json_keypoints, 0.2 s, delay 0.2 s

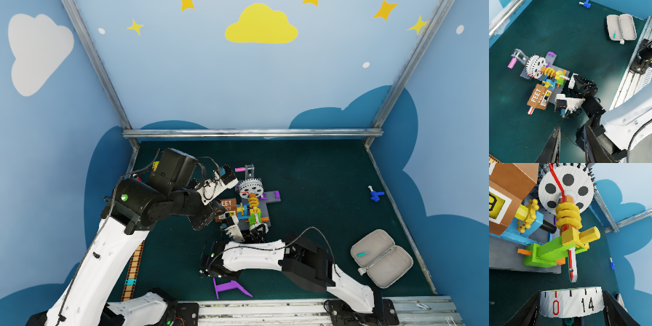R 243 18 91, 82 -44 -35, 0 -62 78, 64. L 195 127 352, 33 -56 -76, -87 -49 -1, 24. Camera -112 78 906, 63 -3 -78, -2 -100 2
{"right": {"points": [144.6, 70.9, 133.5, 243.3, 43.9, 58.1, 243.5, -8.3, 123.7]}, "left": {"points": [155.7, 194.8, 442.9, 175.8, 116.6, 351.5, 213.8, 138.1, 351.8]}}

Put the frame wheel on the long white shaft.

{"right": {"points": [145.5, 70.4, 137.9, 244.5, 32.1, 77.8, 244.7, 4.6, 111.5]}, "left": {"points": [155.7, 194.9, 442.9, 176.1, 116.8, 351.5, 213.5, 138.0, 351.8]}}
